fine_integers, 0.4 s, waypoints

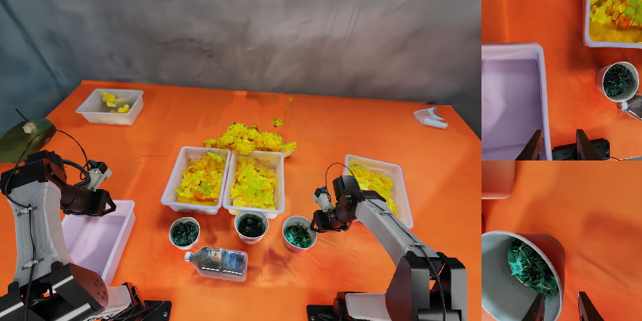R 255 -267 103, 13 26 -96, 19 -95 -24, 33. L 231 399 245, 32 -18 -93, -8 -98 16, 33. Camera -88 15 834, 66 -1 -75, 2 -100 3
25547,-26739,10305,-28668,-2447,-2243,3280,23059,39901,24524,29279,-727,4841,3254

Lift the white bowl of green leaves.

25536,-26139,8505,-28873,-2273,-1855,3181,23044,39813,24497,29267,-830,4837,3214
